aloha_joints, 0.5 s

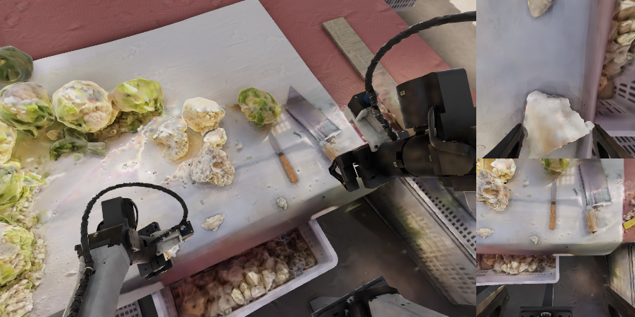R joints -12 78 97 -85 -5 -11, 270 -272 295, 43 0 -90, -1 -100 -1, 93. L joints -6 106 67 -48 15 82, 326 151 26, 2 -26 -97, -100 -3 -1, 72. Camera 160 26 746, 41 -19 -89, -41 -91 1
[-0.108, 1.856, 1.165, -0.834, 0.261, 1.431, 0.77, -0.210, 1.353, 1.700, -1.488, -0.094, -0.184, 1.00]

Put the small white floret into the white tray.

[-0.118, 1.876, 1.165, -0.819, 0.261, 1.413, 0.59, -0.210, 1.353, 1.700, -1.488, -0.094, -0.184, 1.00]
